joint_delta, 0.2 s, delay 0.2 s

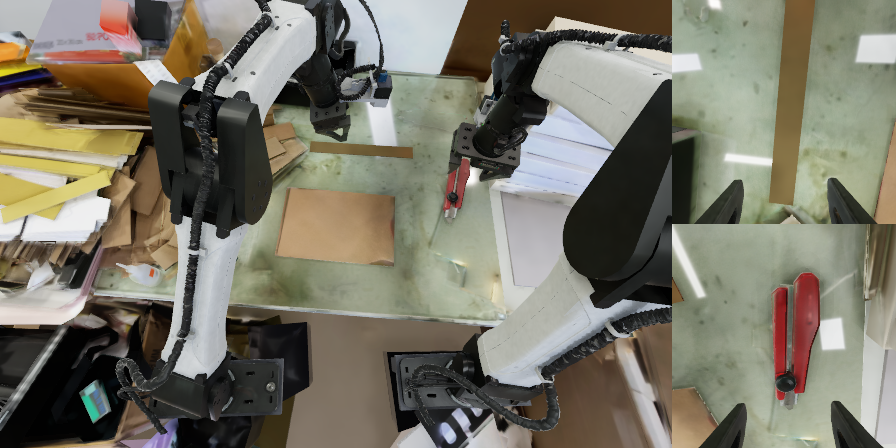R joints -10 111 84 -62 -1 7, 360 -256 78, 2 1 -100, -29 -96 -2, 59. L joints -19 143 134 -72 17 70, 475 -18 85, 6 -33 -94, -100 1 -6, 56. Camera 52 8 569, 39 -2 -92, -3 -100 0

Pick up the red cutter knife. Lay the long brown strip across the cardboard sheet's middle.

R499525512492507511499 L494560579438523542499
